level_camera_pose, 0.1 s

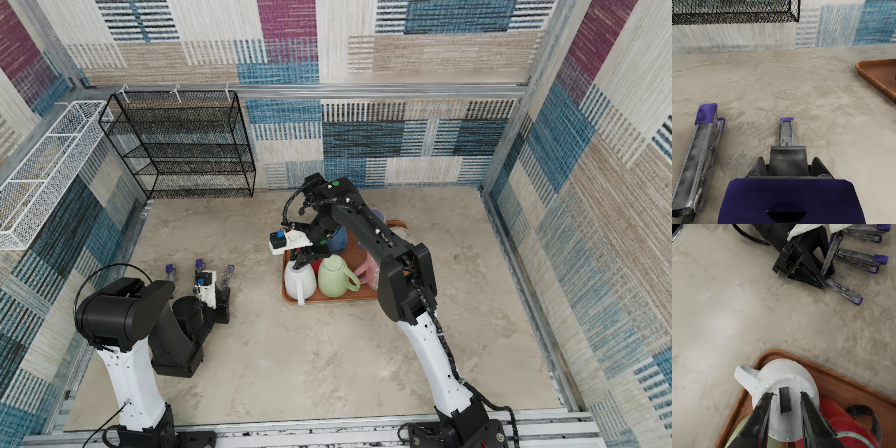R -111 754 499, -56 79 -23, -43 -4 90, 23. L -328 872 485, 10 38 92, 99 0 -10, 33. Camera 883, -1 77 64, 100 2 0
R472688375444579477457496590023 L418718371510538592599500490033

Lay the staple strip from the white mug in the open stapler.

R471692374445579474454497589022 L418716368510539592599500489034
